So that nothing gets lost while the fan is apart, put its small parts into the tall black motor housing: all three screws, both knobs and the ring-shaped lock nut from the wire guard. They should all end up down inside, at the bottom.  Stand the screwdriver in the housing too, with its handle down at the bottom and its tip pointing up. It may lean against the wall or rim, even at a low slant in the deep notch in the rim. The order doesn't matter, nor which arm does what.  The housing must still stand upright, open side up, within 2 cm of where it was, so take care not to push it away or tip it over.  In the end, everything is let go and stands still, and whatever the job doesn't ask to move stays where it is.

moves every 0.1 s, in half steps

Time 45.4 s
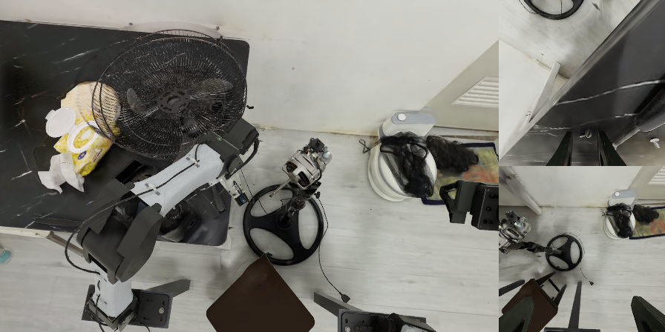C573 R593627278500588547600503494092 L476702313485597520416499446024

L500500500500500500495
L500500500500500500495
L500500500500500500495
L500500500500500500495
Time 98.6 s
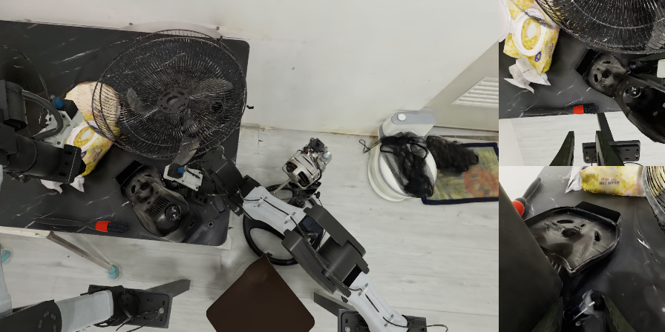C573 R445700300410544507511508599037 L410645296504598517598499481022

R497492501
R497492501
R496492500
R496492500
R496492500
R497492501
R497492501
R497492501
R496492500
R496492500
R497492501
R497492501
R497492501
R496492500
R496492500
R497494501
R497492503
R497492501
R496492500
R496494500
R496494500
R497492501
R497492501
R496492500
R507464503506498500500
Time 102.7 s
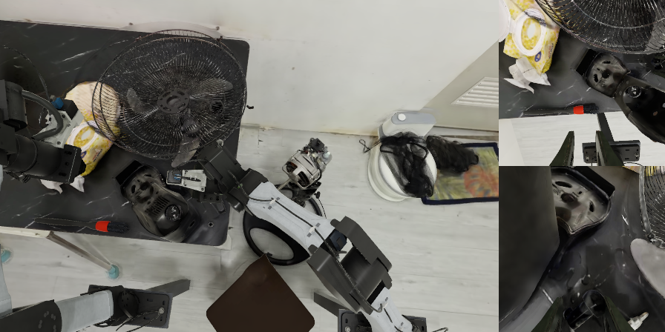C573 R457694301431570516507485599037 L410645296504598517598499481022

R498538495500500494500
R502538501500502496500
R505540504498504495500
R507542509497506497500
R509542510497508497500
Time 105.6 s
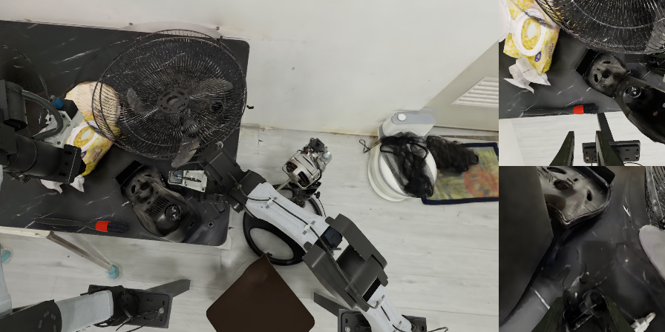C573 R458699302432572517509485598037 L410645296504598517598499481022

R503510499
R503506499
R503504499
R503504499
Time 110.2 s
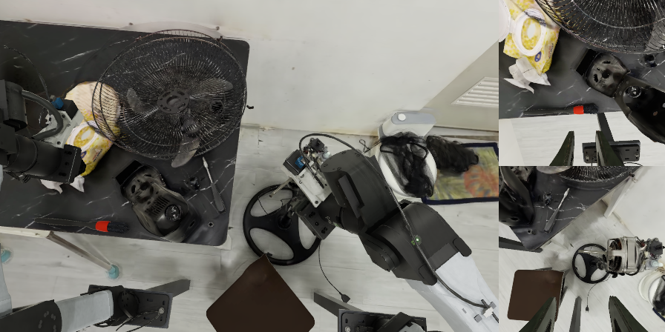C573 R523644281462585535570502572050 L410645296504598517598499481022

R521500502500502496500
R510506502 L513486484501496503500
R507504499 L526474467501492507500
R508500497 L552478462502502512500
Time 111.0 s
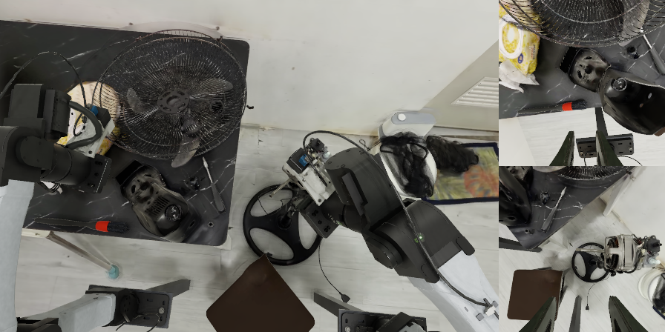C573 R524644281462586535571502571050 L425644291500599515596504471022

R508498497 L559538491490520515500
R508498497 L561538494490522515500
R505496498 L562542490489524517500
R503496497 L553536491491522516500
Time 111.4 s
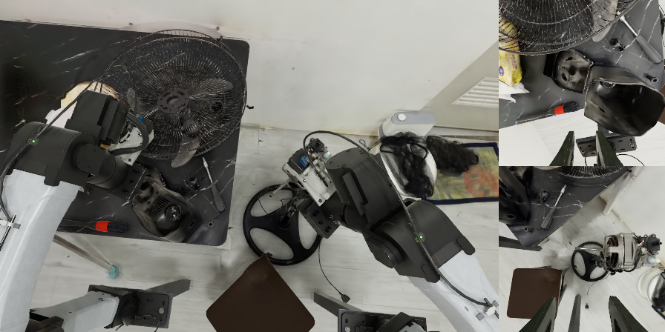C573 R524644281463586534570502571050 L437649289496599511589508455022

R503496497 L554536489491522516509
R503496497 L556538488489524517509
R503496497 L551536490490522515505
R503496497 L555530496493524512509
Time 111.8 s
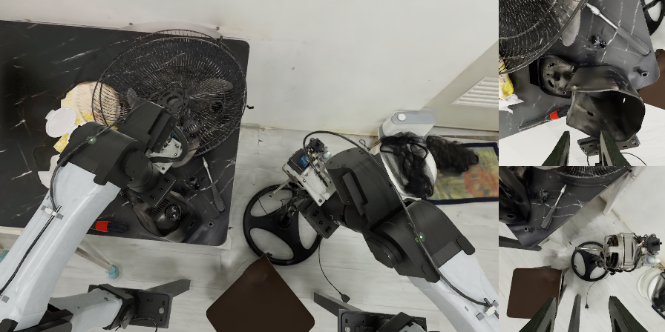C573 R524644281463586534570502571050 L448654287491599506581510442033

R503496499 L562522501496528511509
R503496499 L561514505499528508505
R501494498 L565514504498528506509
R501496498 L569514500497528503509
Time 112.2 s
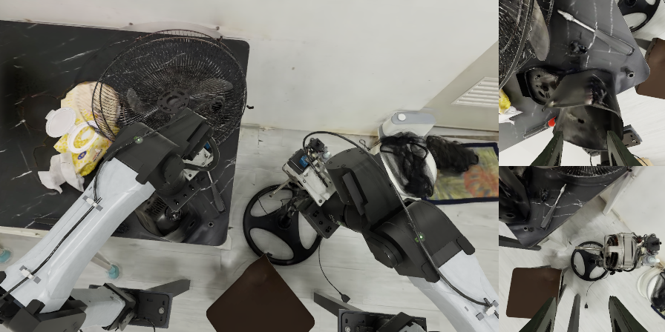C573 R525645281463586534570501571050 L458658286488599503570510430045

R501494498 L572518497493530501505
R501494498 L565534487490532504500
R501494498 L558544478487532506500
R501494498 L548542478488528504500
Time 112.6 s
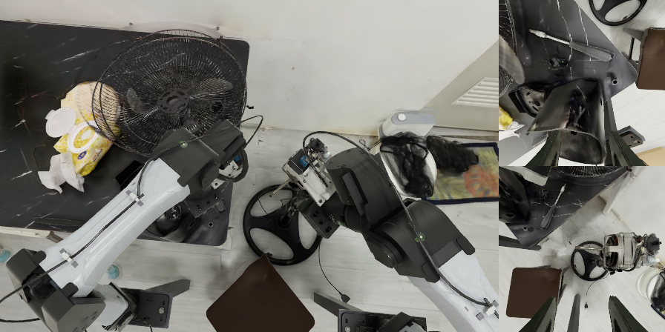C573 R525645281463587534570501571050 L469664283485599500558508419048

R501494498 L533554470484526507500
R501494498 L522566461484526509500
R501494498 L516580450480528512500
R501494498 L510562459484522509500
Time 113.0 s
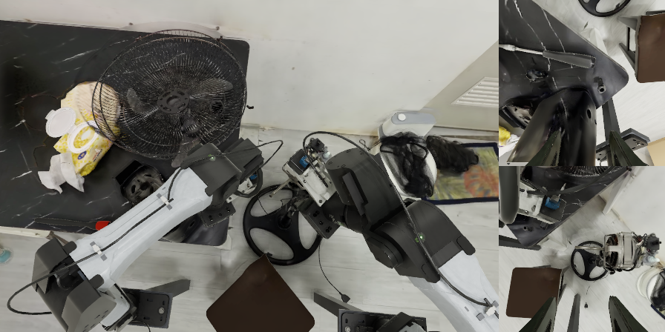C573 R525644281463587534570501571050 L473673278481598495546505411048

R500494500 L503558467486516507500
R500496500 L498556473489512506500
L494560472489512506500
L493554474489510506500
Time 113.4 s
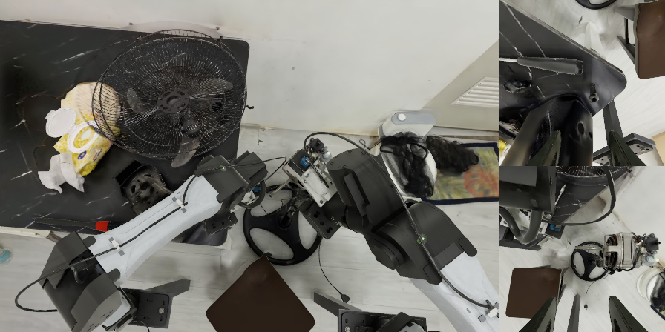C573 R525644281463586535570501571050 L473681275478597493541502409048

L494542478490508504500
L496536483492506503500
L497534486492506503500
L497532486494504504500
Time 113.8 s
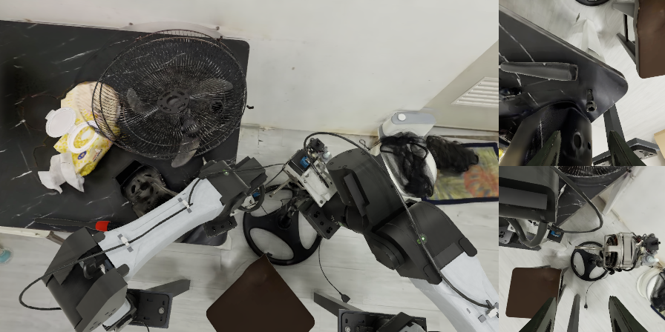C573 R525644281463586535570501571050 L473686274478597491539501408048

L494530487494504504500
L494528487495504502500
L494526487495504502500
L494524487495504502500
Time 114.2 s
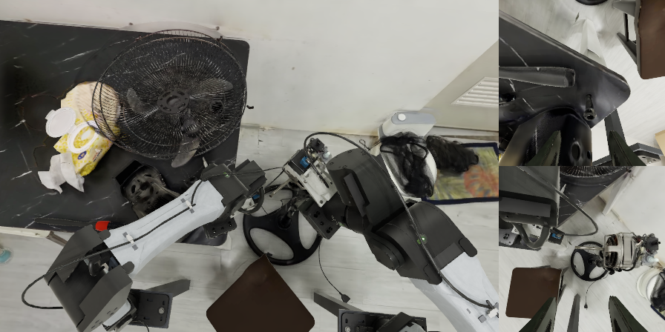C573 R525644281463586535570501571050 L472689273478597491539501408048

L496518490495504502500
L497516490
L497514490
L497512490
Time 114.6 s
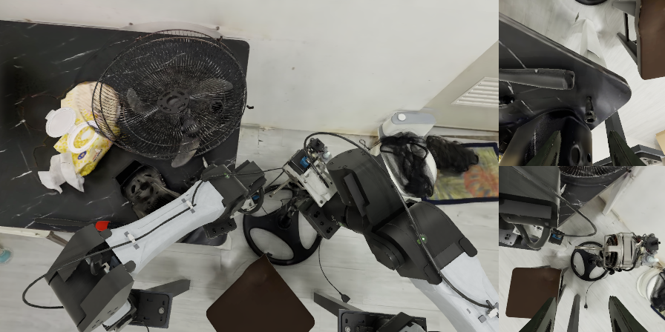C573 R525644281463586535570501571050 L472690273477597491538501408048

L496512490
L496512490
L496512490
L497510490
L497510490
L499508491
L499508493
L499508493
L499508493
L499508493
L499508493
L499508493
L499508493
L499508493
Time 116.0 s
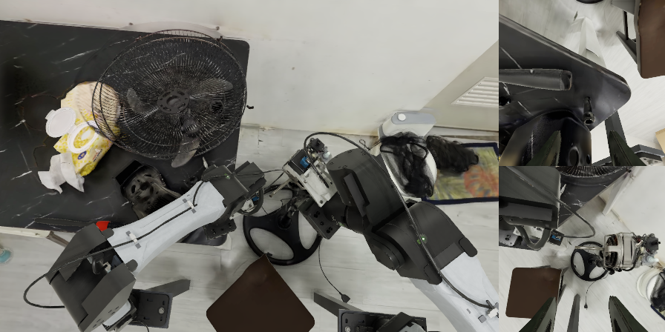C573 R525644281463586535570501571050 L472691273477597490538500407048

L498506495
L499502497
hold
hold
L501510498
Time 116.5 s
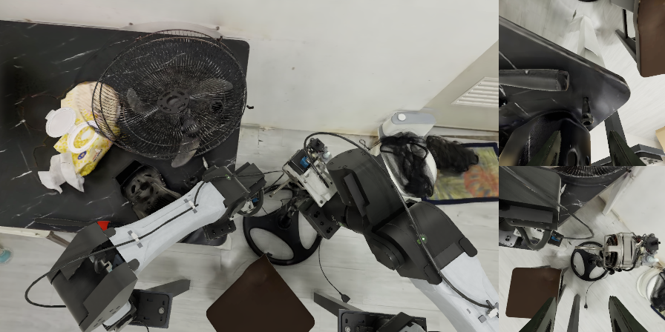C573 R525644281463586535570501571050 L472691272477597490537499407048

L501518498
L499522497
L499516497
L499514497
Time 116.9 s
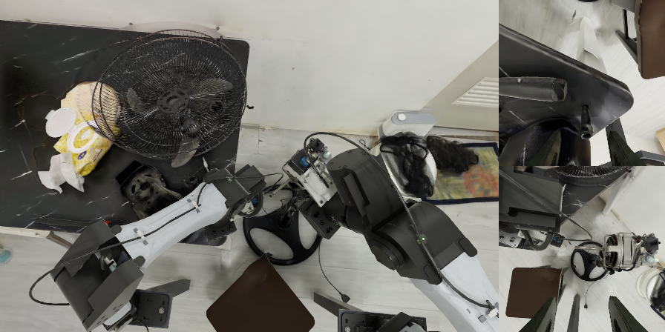C573 R525644281463586535570501571050 L472694272477597490537499407048

L500514500
L499516497
L497516497
L496512499
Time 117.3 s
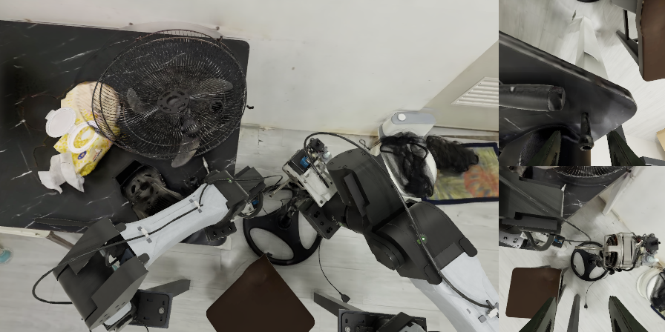C573 R525644281463586535570501571050 L472697272477597490537499407048

L498506499
L500502500500498500495
L500500500500498500495
L500500500500498500492
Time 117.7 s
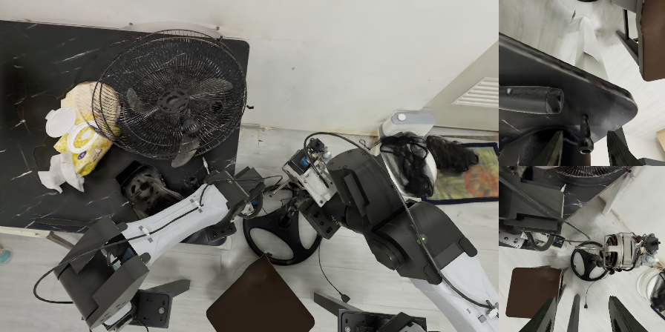C573 R525644281463586535570501571050 L472697272477597489537499407042

L500500500500498500492
L500500500500498500492
L500500500500498500492
L500500500502498501492
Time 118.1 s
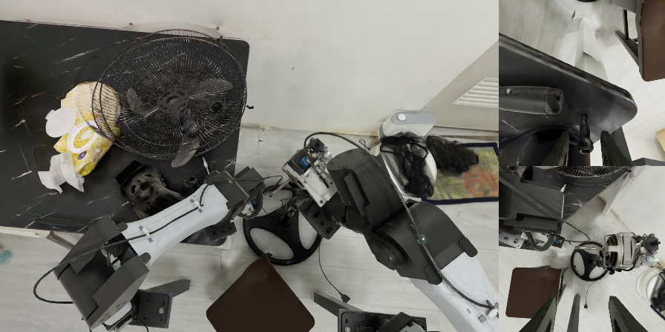C573 R525644281463586535570501571050 L472697272477597489537499407030

L499500502502500501492
L499500502502500501492
L499500502500500500492
L497500501500500500492
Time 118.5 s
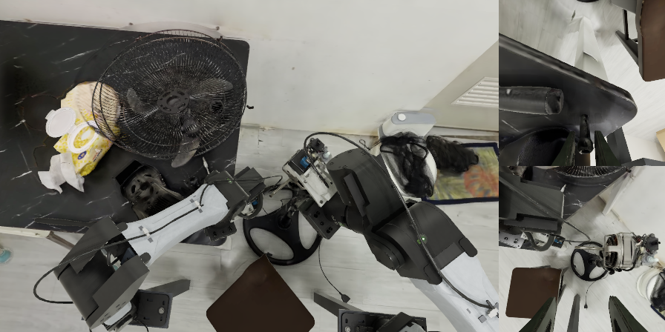C573 R525644281463586535570501571050 L472697272477597489537499407018

L499500502502500501492
L499500502502500501493
L499500502502500501494
L499500502502500501495
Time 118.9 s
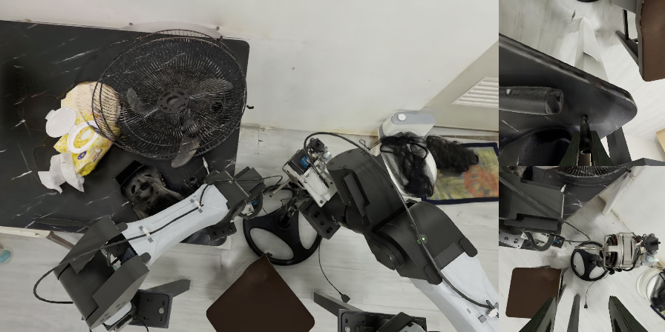C573 R525644281463586535570501571050 L472697272477597489537499407012

L499500502502500501495
L497500501500500500495
L497500501502500501506
hold
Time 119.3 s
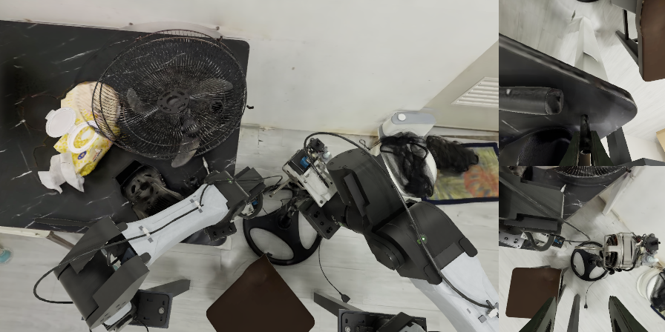C573 R525644281463586535570501571050 L472697272477597489537499407012

hold
hold
R512490492501500503500 L508472507503500497500
R526482483 L516444515507500492500
R536476474502500505500 L529418525512500487500
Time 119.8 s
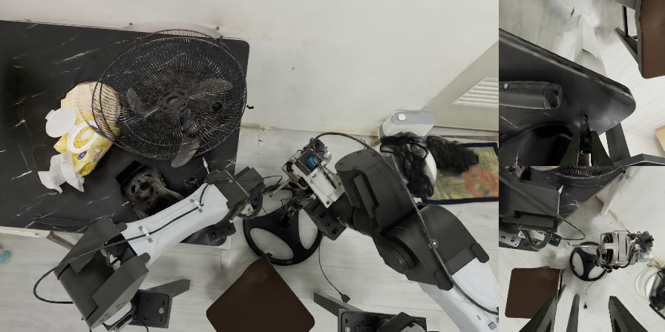C573 R528641280463585537571500570050 L471696272476596488537498407012

R524486477 L536420529515500484500
R532498480497500503500 L529408525517496485500
R546512482492504499500 L517400516513492488500
R552514484492506499500 L516398515513490488500
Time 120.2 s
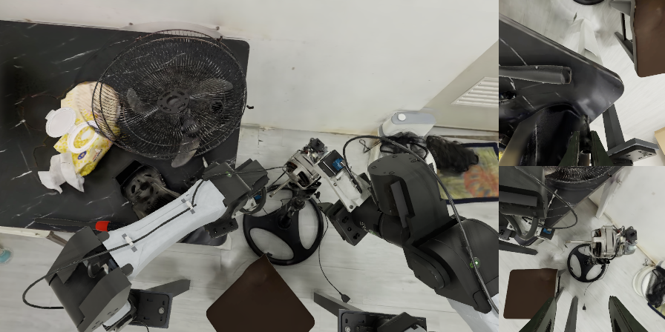C573 R535636279463583541574499567050 L474685273478597491539500408012

R546514482492504499500 L511394522521486485500
R540520481490504498500 L497392523525480486500
R539524483489504500500 L487388523527476487500
R527526485489502500500 L490406524525478486500
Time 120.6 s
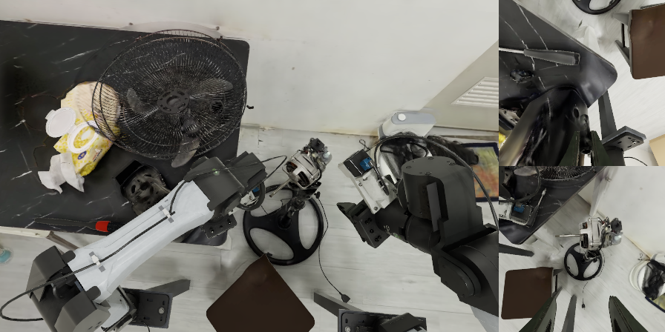C573 R544634278466583544578499563050 L473672274483598496545504411012

R526524484489500500500 L481406527527476485500
R526524484489500500500 L471404525527472485500
R526524484489502500500 L469402524529472486500
R517530496490504498500 L452418524531468487500
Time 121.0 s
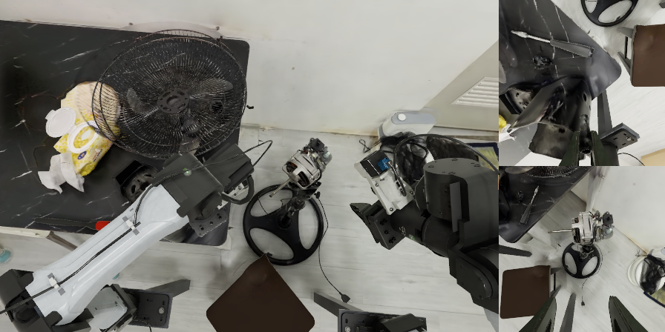C573 R549634278468583545580498560050 L470661275489599504556509418012

R512540509488508497500 L431440522530464490500
R505542509486506497500 L410468520528464490500
R504540506486504497500 L403490515525468491500
R501538503488502497500 L411514512522470487500
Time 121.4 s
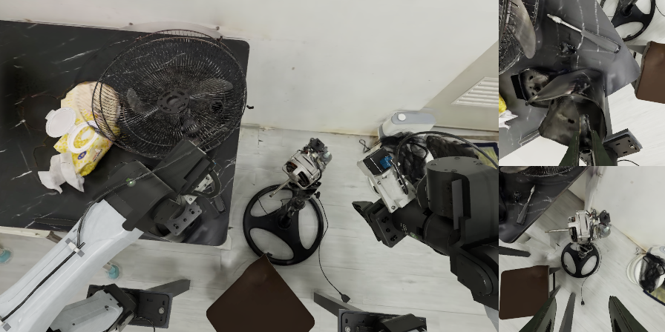C573 R550634279469583545581498559050 L457658278494599514571514431012

R501536503488502497500 L421530509519472484500
R499536502488502497500 L443528503514480486500
R499536502488502497500 L455534510512484487500
R499536502488502497500 L465544523513486488500
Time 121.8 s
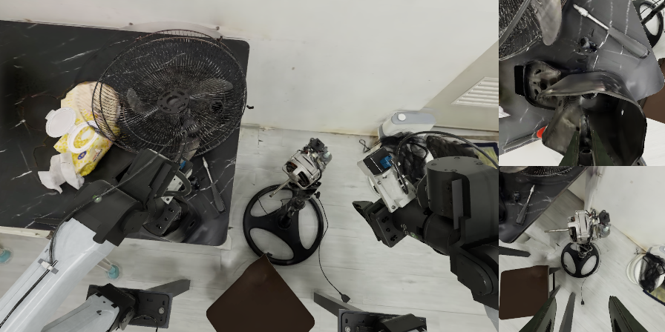C573 R550634279469583545581498559050 L448666281499597523581514443012

R499536502488502497500 L473532515509490493500
R499536502488502497500 L481538503501494496500
R500530500490502498500 L491540505
R498516499 L491548505501498498500
